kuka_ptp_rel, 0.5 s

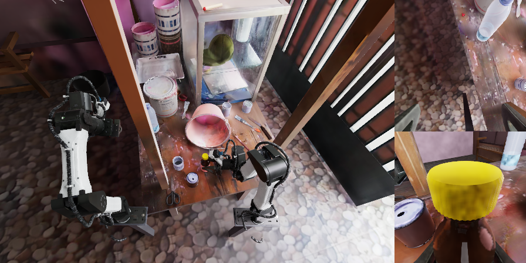R joints 20 106 20 58 -60 -21, 244 -67 56, 13 96 -23, 99 -14 -6, 49. L joints 12 78 99 -83 7 12, 281 348 304, 48 -3 -88, -3 -100 1, 94. Camera -172 -15 973, 56 -1 -83, 1 -100 2

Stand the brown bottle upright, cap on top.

R: PTP_REL {A1 0.01, A2 -0.27, A3 0.23, A4 -0.87, A5 -0.28, A6 -0.14}
R: GRIP(5.2)
L: GRIP(93.8)
